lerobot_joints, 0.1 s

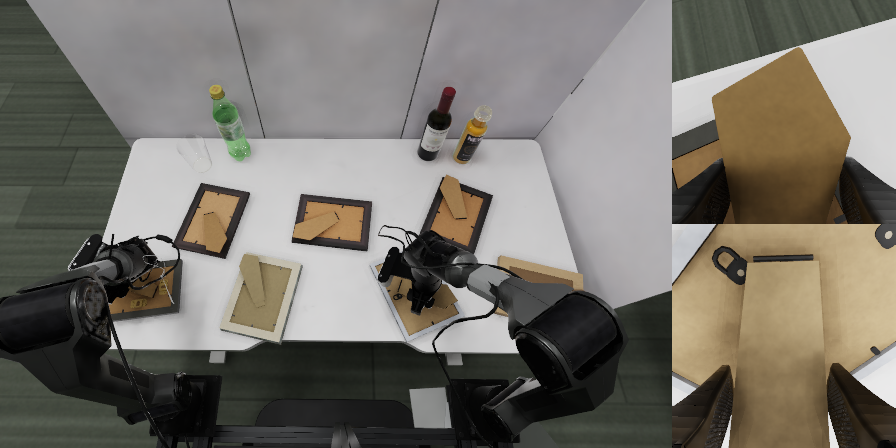R joints 34 102 -51 -12 55 -25, 230 -195 54, -5 -19 -98, 92 -38 2, 49. L joints 15 97 -36 68 34 -117, 248 500 60, 10 57 -81, 97 -24 -5, 57. Camera 3 -5 848, 44 2 -90, 3 -100 -1
{"right_j1.pos": 33.9, "right_j2.pos": 102.1, "right_j3.pos": -50.9, "right_j4.pos": -12.4, "right_j5.pos": 55.1, "right_j6.pos": -25.3, "right_grip.pos": 50, "left_j1.pos": 14.8, "left_j2.pos": 97.3, "left_j3.pos": -36.5, "left_j4.pos": 68.0, "left_j5.pos": 34.1, "left_j6.pos": -117.2, "left_grip.pos": 59}

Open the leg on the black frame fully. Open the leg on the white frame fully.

{"right_j1.pos": 38.1, "right_j2.pos": 104.2, "right_j3.pos": -54.1, "right_j4.pos": -18.8, "right_j5.pos": 61.4, "right_j6.pos": -29.1, "right_grip.pos": 7, "left_j1.pos": 14.9, "left_j2.pos": 97.1, "left_j3.pos": -36.6, "left_j4.pos": 68.3, "left_j5.pos": 34.1, "left_j6.pos": -117.4, "left_grip.pos": 17}
